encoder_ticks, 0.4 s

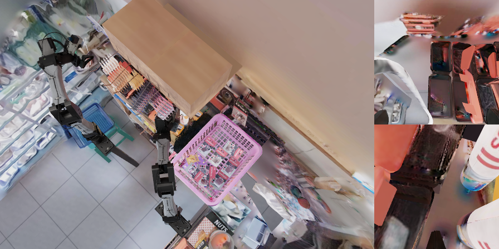R joints 51 121 81 -7 23 21, 388 73 70, 70 25 -67, 36 -93 2, 0. L joints 64 90 95 -61 49 48, 270 582 315, 84 1 -55, 1 -100 0, 92. Camera 120 -297 1501, 20 19 -96, 70 -71 0
2631,3430,2974,1971,2309,2286,0,2779,3073,3130,1356,2601,2592,92

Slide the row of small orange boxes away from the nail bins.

2629,3430,2971,1971,2289,2285,0,2779,3073,3130,1356,2601,2592,92
